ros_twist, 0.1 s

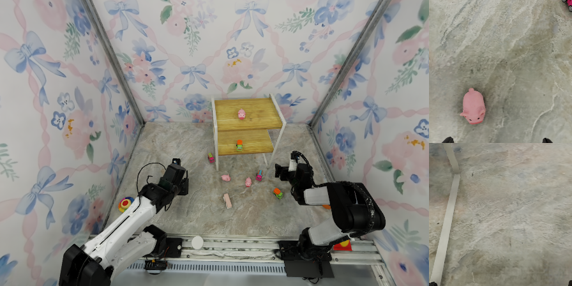R 377 -298 62, 89 4 -45, 3 -100 -3, 93. L 241 233 126, 62 -2 -78, -4 -100 0, 61. Camera -127 61 869, 63 2 -78, 2 -100 -1

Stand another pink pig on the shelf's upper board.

right_twist: {linear: {x: 0.000, y: 0.000, z: 0.000}, angular: {x: 0.00, y: 0.00, z: 0.00}}
right_gripper: {position: 0.093}
left_twist: {linear: {x: -0.019, y: 0.044, z: -0.047}, angular: {x: 0.01, y: 0.03, z: 0.01}}
left_gripper: {position: 0.065}
